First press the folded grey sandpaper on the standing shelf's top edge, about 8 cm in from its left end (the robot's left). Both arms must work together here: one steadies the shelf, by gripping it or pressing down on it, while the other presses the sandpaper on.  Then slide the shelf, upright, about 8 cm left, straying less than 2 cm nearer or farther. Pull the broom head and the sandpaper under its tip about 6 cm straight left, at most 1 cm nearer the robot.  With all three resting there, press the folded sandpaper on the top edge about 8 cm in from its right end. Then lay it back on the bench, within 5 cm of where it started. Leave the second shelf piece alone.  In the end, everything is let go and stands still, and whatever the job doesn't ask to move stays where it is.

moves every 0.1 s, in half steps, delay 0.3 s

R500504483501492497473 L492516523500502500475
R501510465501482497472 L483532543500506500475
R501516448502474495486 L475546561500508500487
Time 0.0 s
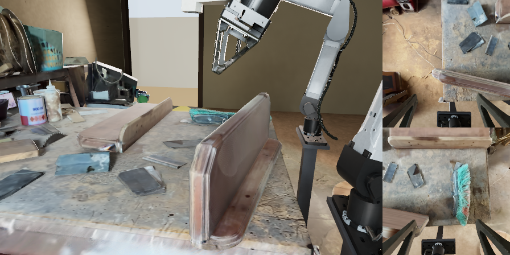C516 R544510531452587509520501598093 L511509367451587507520504598093

R505518442502470495500 L465542565501506504500
R506510440503468497500 L459538565501504508500
R507504458502476499500 L462524545501500508500
R509506458502476499500 L460528546500500506500
R509510451501474497500 L458532551500500506500
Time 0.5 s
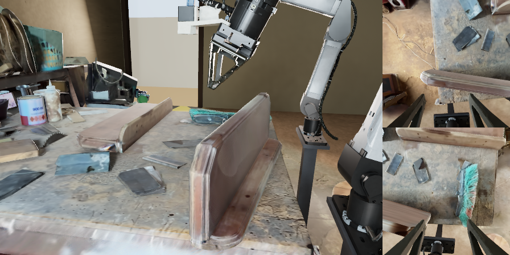C516 R543513523455589503507500600066 L509517377455589510528503596069

R508512439501468497500 L458544564502502506500
R507508452501474497500 L465536552
R508508454501476497500 L462532551502500506500
R509510451501474497500 L459530555503502507500
R509514441501468497500 L458542568502504506500
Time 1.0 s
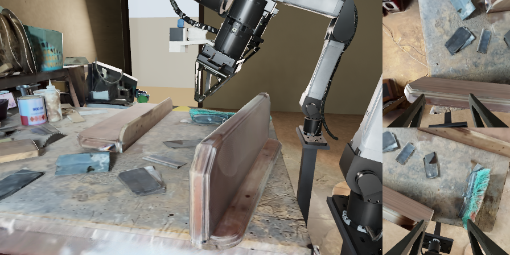C516 R543515513457590497490499599066 L505526389456589512533504594069

R510510455501476497500 L467536552
R508508456502476499500 L465536552502502506500
R507508452501474497500 L462534558502502506500
R508512443501468497500 L461544569502506506500
R507510457501476497500 L468536555
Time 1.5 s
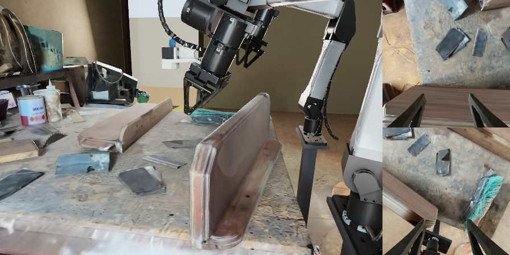C516 R543518504460591491473498596066 L500534399457589514537503593069

R507514457500476496500 L467536554502502506500
R505516453502474495500 L464534557502502506500
R506520444502468493500 L461544571501506504500
R505520457502476493500 L466536556
R503520458502476493500 L463526560503504507500
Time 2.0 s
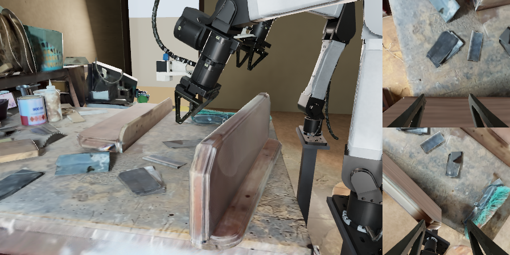C516 R544519494463592485458497591066 L495542410458589516541503591069

R505520453502474493500 L456518564506504510500
R505522442502468493500 L453524578506506510500
R504518455502474493500 L460522563506504509500
R504518455501476491500 L462524562505504507500
R504518451499474492500 L461522565505504507500
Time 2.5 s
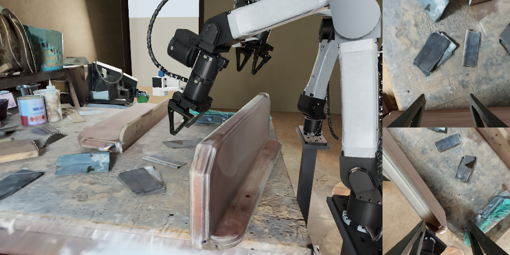C516 R544522484468593481442497582066 L491552421461590516546504589069

R506518440499468492500 L455528578505506507500
R505512453498474494500 L465526563503506507500
R504510451499474496500 L467530563502506506500
R503508447499472496500 L465528565504506505500
R505508440498468494500 L458530574505506507500
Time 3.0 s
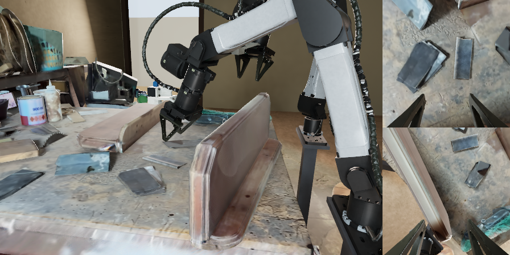C516 R545526475476595478429498571066 L486560433462590519550503586069

R503504452498474494500 L468526560504506505500
R501502454499474496500 L476522548503504503500
R504500455497474497500 L479512538504504505500
R505502453497474497500 L479508538504504505500
R505502457499478496500 L482510537504504505500
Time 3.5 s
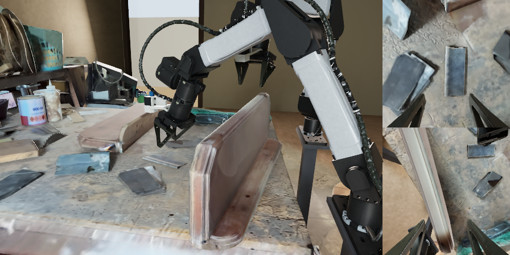C516 R545529466483596476419500558066 L481568443463591520554503584069

R504500466499482496500 L483510534
R504498471497484497500 L488508524
R503498475497486497500 L488502520
R505498474496486495500 L491498514
R504498473496486495500 L491498514
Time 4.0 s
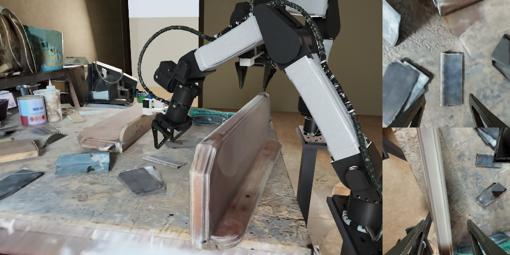C516 R545531459487596475412501547066 L479571448463590521555503583069

R505498474498486494500 L491498514
R507496480499490496500 L491498514
R508496486497492497500 L492498514
R510494492497494497500 L495500509
R509494494497496497500 L497502503
